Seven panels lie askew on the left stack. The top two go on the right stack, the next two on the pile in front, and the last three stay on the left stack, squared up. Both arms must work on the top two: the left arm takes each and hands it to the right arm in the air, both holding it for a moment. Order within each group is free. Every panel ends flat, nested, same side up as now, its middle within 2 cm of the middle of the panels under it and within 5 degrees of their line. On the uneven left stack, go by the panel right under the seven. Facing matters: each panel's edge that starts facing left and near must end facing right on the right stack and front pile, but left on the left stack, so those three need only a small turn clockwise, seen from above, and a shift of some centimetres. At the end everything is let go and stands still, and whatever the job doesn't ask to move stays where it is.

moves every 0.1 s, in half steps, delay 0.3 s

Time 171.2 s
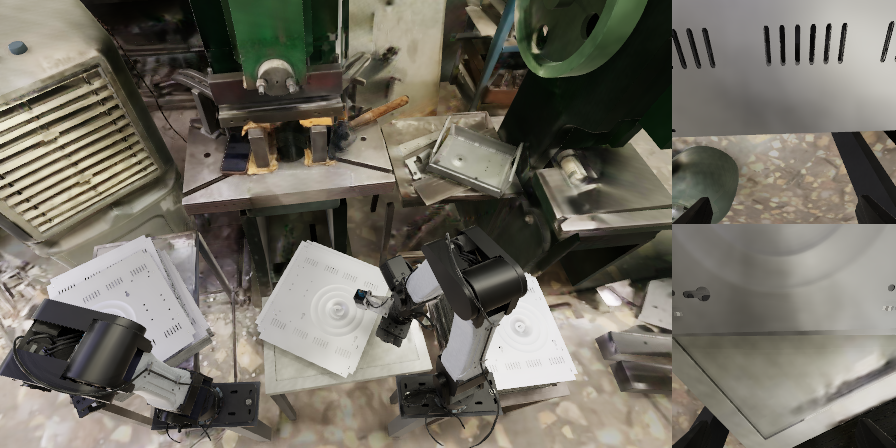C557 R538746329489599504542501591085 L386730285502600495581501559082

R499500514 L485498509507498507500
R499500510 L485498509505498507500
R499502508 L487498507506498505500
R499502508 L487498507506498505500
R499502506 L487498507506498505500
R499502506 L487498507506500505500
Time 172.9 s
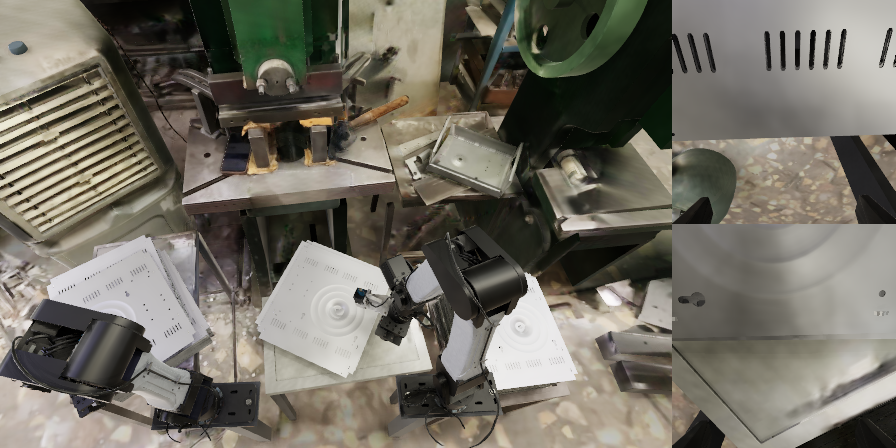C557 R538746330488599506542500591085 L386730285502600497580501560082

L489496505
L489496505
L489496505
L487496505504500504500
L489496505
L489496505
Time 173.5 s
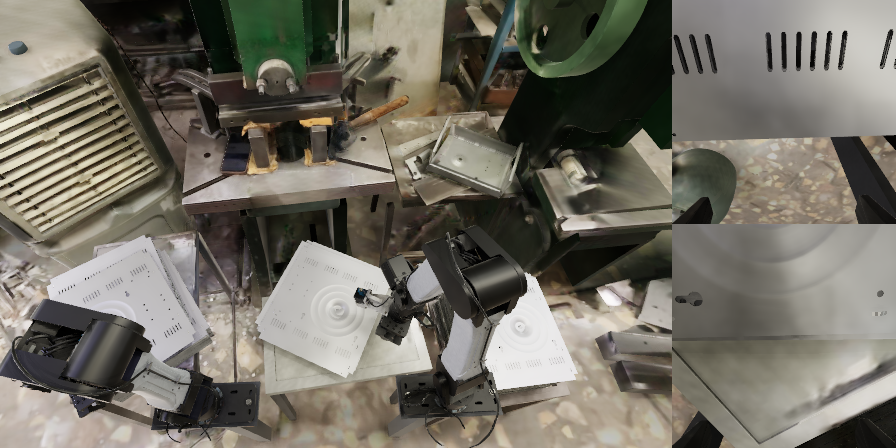C557 R538746331488599506541500591085 L385730285501600497580501560082

L489496505
L490496503
L490502501504498504500
L492508499503498506500
L494526495505498507500
L501544492506498505500
L499558494
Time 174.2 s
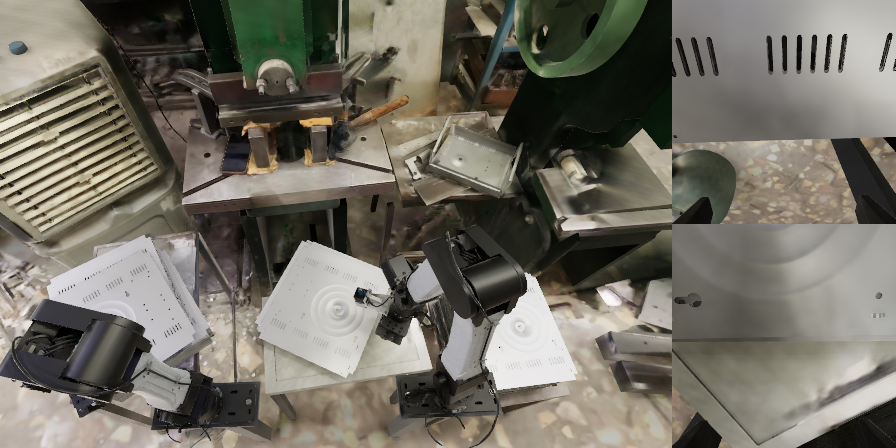C557 R538746331488599506541499591085 L385730285500600497580501560082

L490564499503502506500
L481554506503504508500
L475542508503504510500
L468522515503504510500
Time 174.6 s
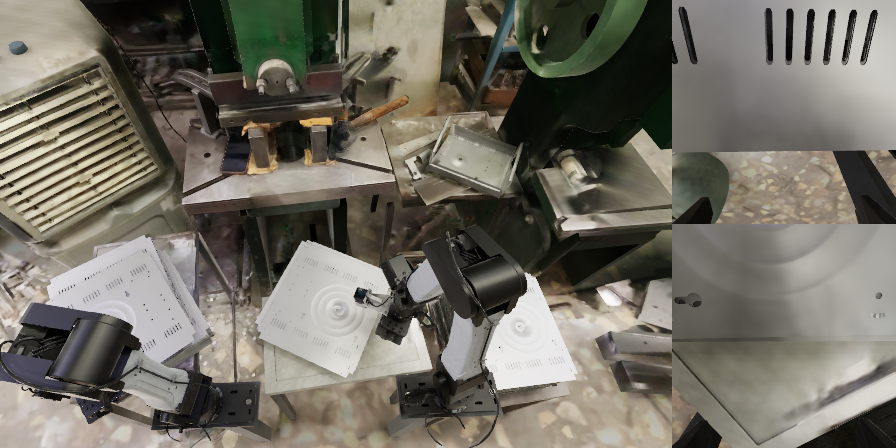C557 R538746331488599506541499591085 L387739283503600498578499562082

L466510523503504510500
L461502532503506508500
L452496542503506506500
L445496547503508506500
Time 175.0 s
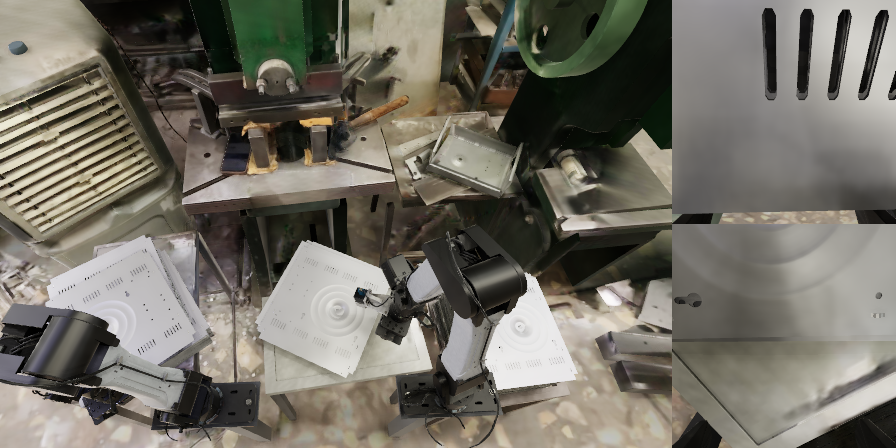C557 R538746331488599506541499591085 L386744284501600498578500562082

L443496551503510506500
L441496555505512507500
L438494558507512509500
L440494559507510509500
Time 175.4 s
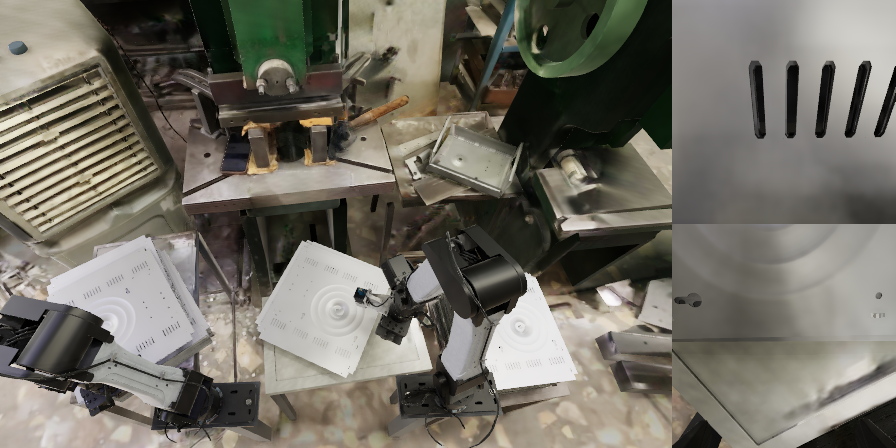C557 R538746331488599506541499591085 L382744289502600497581500558082

L442494557507510509500
L451496550507508509500
L458496542507506509500
L467498533507504509500
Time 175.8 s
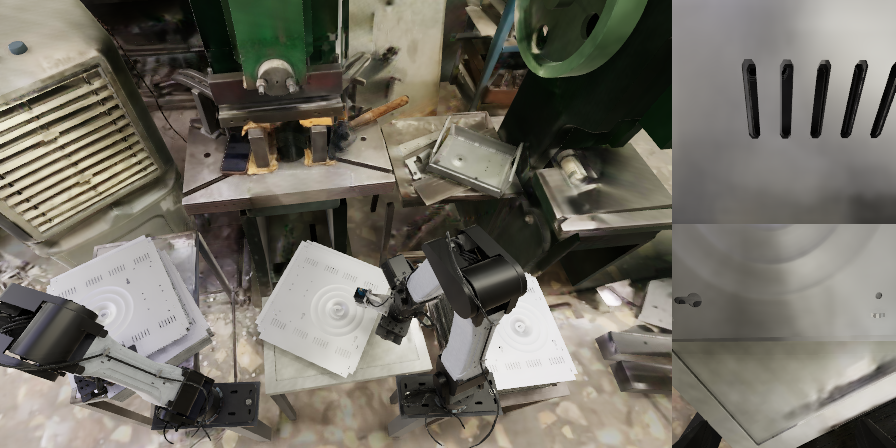C557 R538746331488599506541499591085 L377744294502600496584500554082

L465498533509504509500
L467498529511504511500
L469498527511504511500
L474496516511506511500
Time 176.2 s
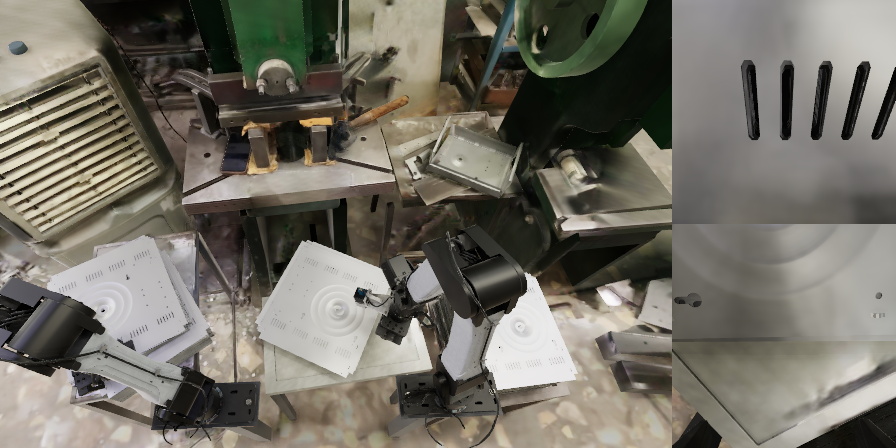C557 R538746331488599506541499591085 L375744296503600494585500553082

L481494506511504511500
L491484493511504511500
L498472484511506511500
L500444484509506509500
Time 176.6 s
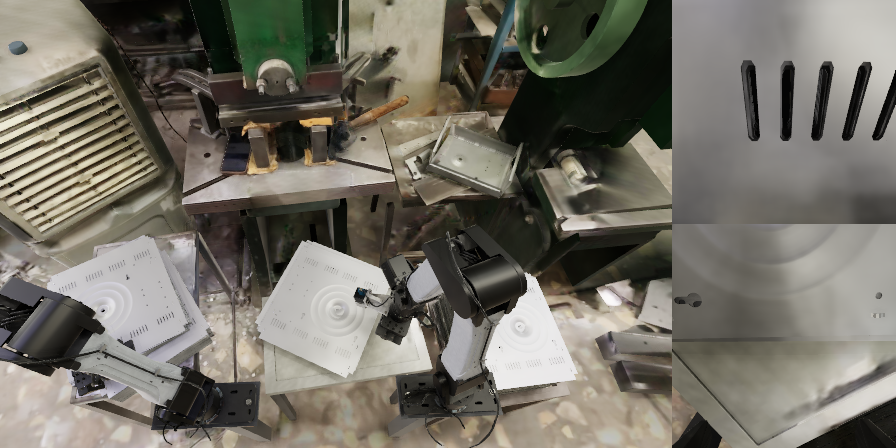C557 R538746331488599506541499591085 L375744295503600494585500553082

L499426486505506507500
L498410496504506502500
L500404500
L491404507
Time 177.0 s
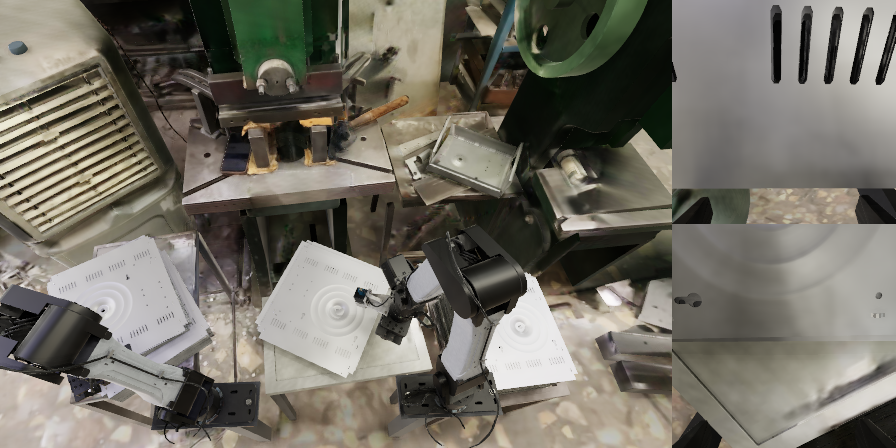C557 R538746331488599506541499591085 L375738293498600499585503553082

L485406513
L489420513
L493430511
L499446508
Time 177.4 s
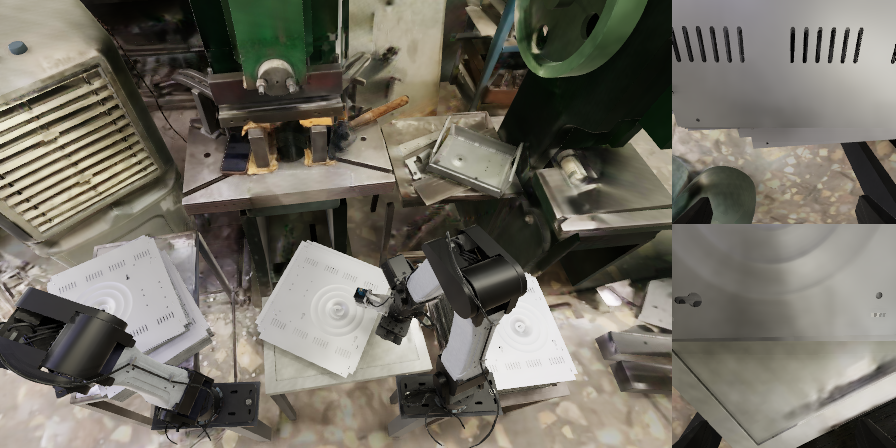C557 R538746331488599506541499591085 L373726293497600499585503552082

L499454510
L499466510
L497474510
L497480508
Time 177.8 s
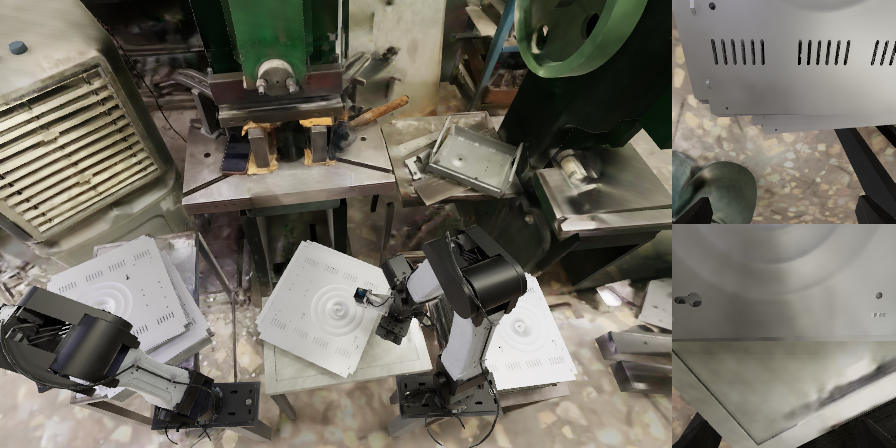C557 R538746331488599506541499591085 L371717294499600498586501552082

L493480507
L491482507
L491486507
L491488507
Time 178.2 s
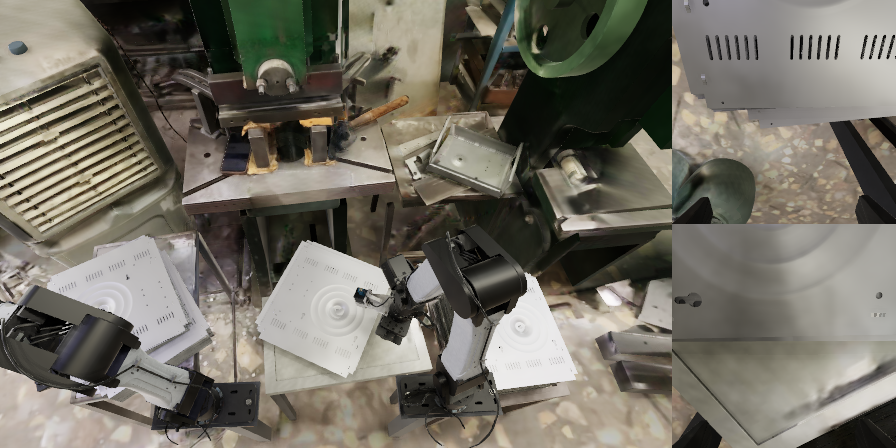C557 R538746331488599506541499591085 L372716294501600498586500551082

L491488507
L491488507
L491488507
L491488507
L491488505
L494492503
L496496502
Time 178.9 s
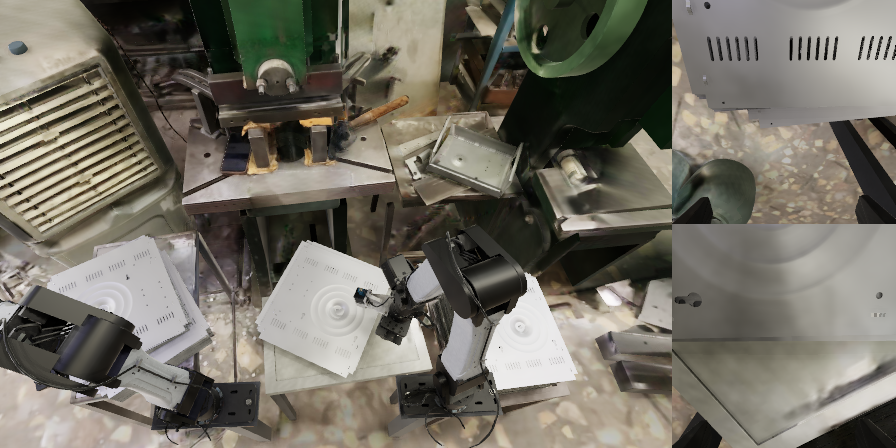C557 R538746331488599506541499591085 L371715294500600499586500551082

hold
hold
R498506500
R498514500
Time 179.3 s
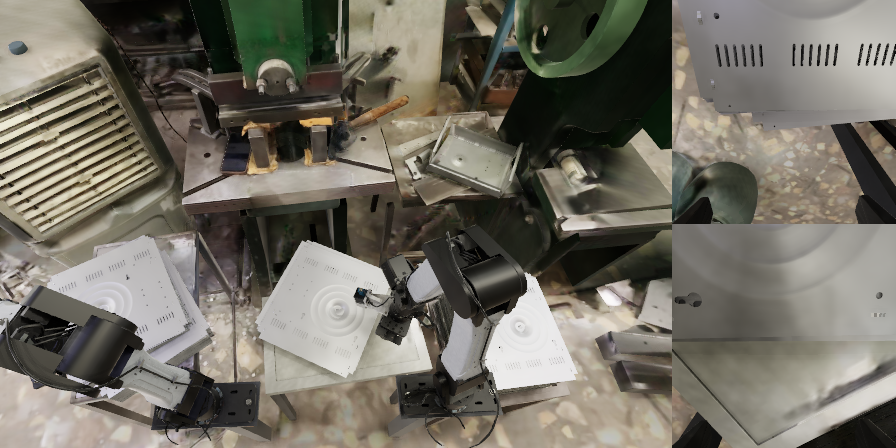C557 R538746331488599506541499591085 L370714295499600499586501551082

R494532497
R492548499500500502500
R488558503
R483562508505500507500
R476550518509500507500
R472538523509500509500
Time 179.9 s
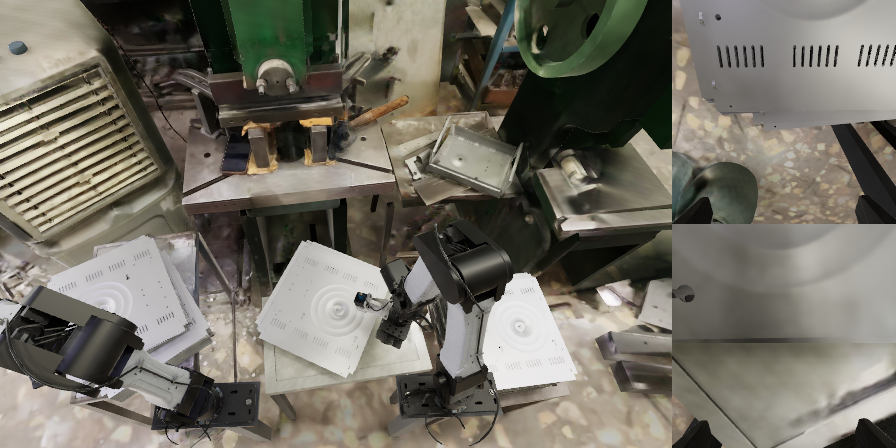C557 R539753328489599502541502591085 L370714295498600500586502551082

R461520532511500507500
R452508538509500507500
R444500537508500505500
R445498531
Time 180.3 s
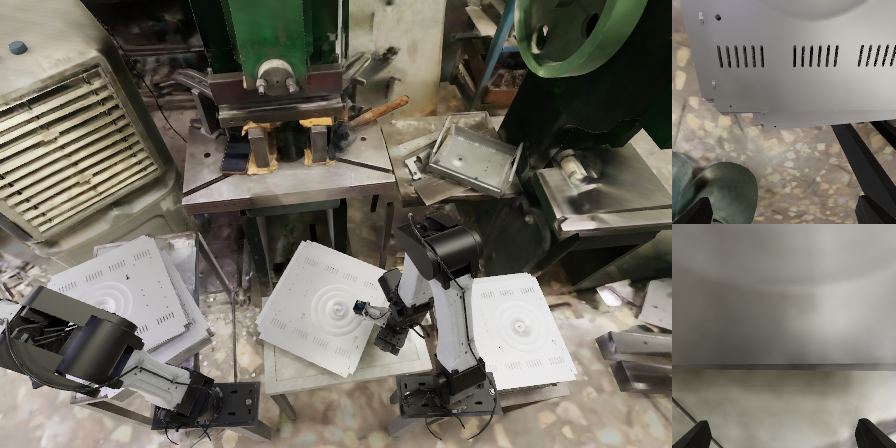C557 R538761328488599502542503591085 L370714295498600500586502551082

R454500520
R461502512
R469502511
R477500512
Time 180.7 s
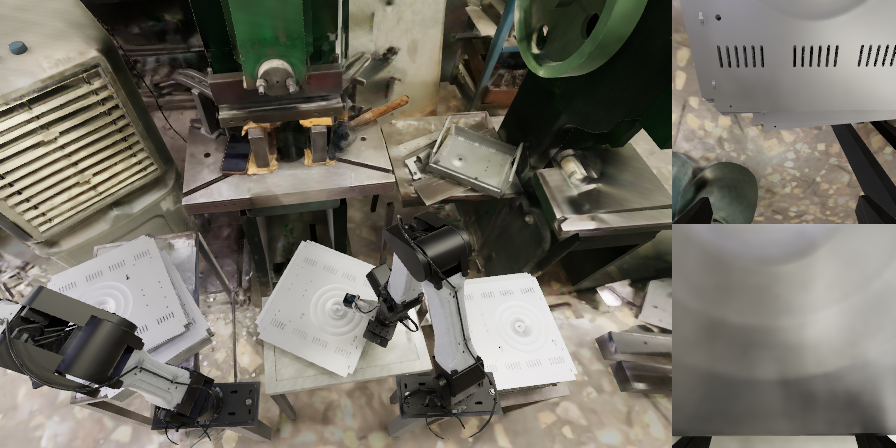C557 R531761333486599506541500591085 L370714295498600500586502551082

R487498507
R496498504
R508492499
R523486492
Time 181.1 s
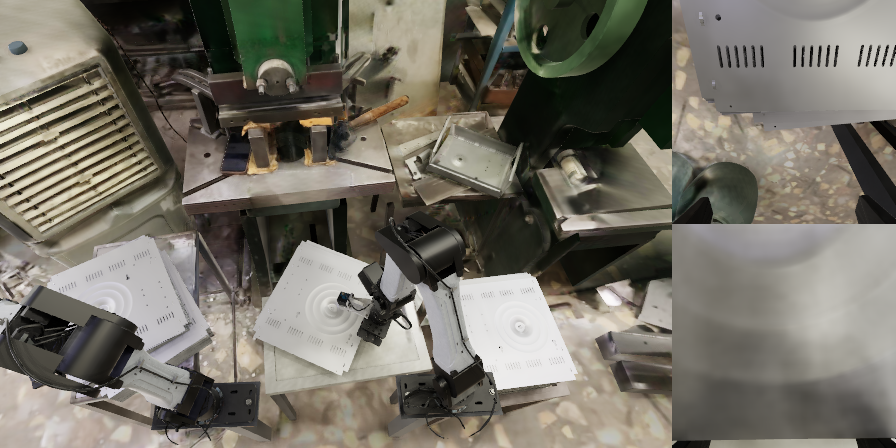C557 R528761334487599504541502591085 L370714295498600500586502551082

R525464490
R520440502506498503500
R495424510506502505500
R484424504502508502500
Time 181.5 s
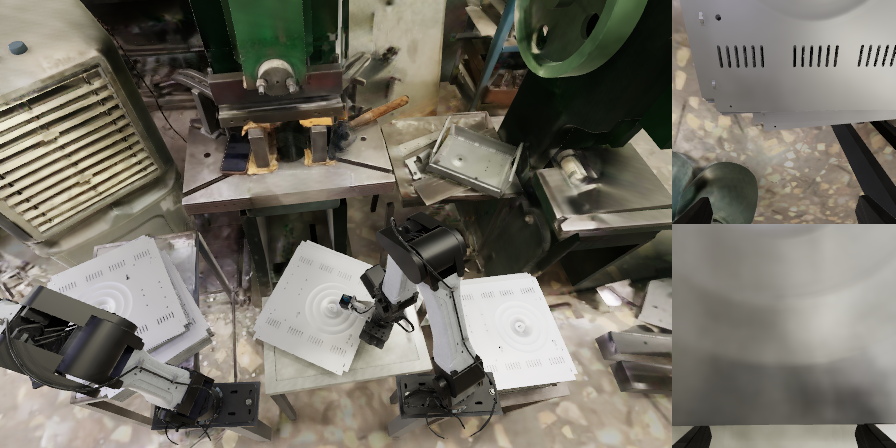C557 R530761331488599503542502591085 L370714295498600500586502551082

R469448485494522497500
R460470472488536495500
R449484469487548493500
R448488477489558493500
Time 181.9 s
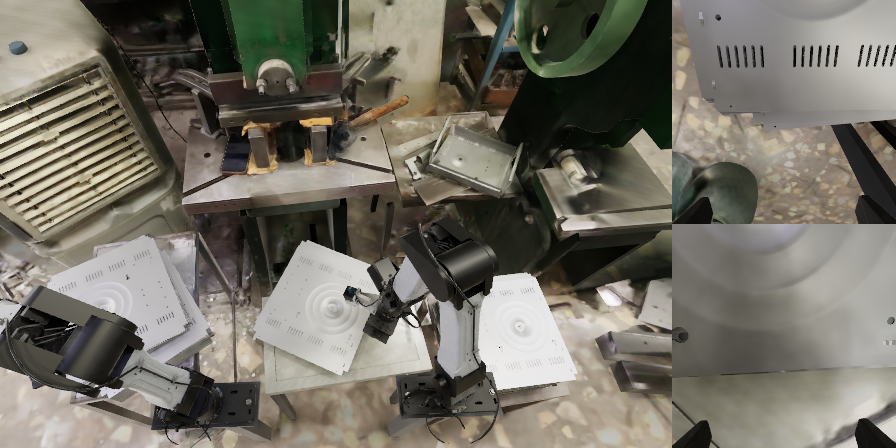C557 R530749333485599508546500589085 L370714295498600500586502551082

R443488485493564493500
R443490485495566491500
R446494479495568491500
R448498475493570489500
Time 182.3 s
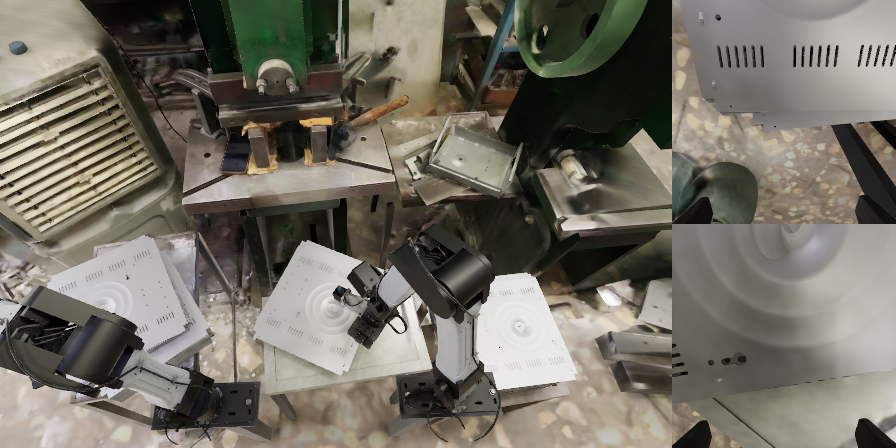C557 R520748327488599503562505578085 L370714295498600500586502551082

R452500473493570489500
R450500473495570489500
R450500473497568490500
R451500469497568490500
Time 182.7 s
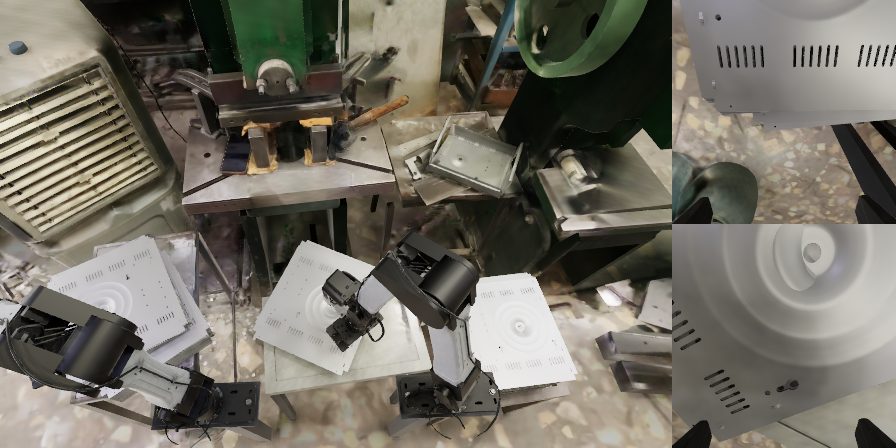C557 R510747323491600501582506557085 L370714295498600500586502551082

R451500469497568490500
R453500467497568490500
R453500467499568490500
R453500465499568490500
